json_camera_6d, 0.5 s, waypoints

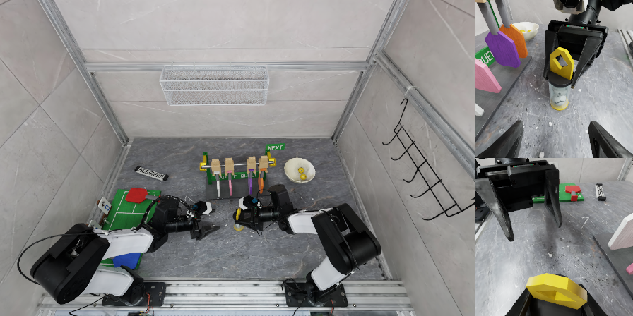R 6 224 856, -93 17 33, 10 -76 65, 44. L -87 229 832, 90 1 44, 29 74 -61, 67. Camera 890, 0 -64 -77
{"right": {"position": [0.006, 0.224, 0.856], "rotation": [-0.360, -0.633, -0.685, 0.099, -0.756, 0.647], "gripper": 0.044}, "left": {"position": [-0.087, 0.229, 0.832], "rotation": [0.333, -0.677, -0.657, 0.291, 0.736, -0.611], "gripper": 0.067}}

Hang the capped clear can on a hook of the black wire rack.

{"right": {"position": [0.107, 0.153, 0.845], "rotation": [-0.265, -0.777, -0.571, 0.672, -0.574, 0.469], "gripper": 0.000}, "left": {"position": [-0.087, 0.229, 0.832], "rotation": [0.333, -0.677, -0.657, 0.291, 0.736, -0.611], "gripper": 0.068}}
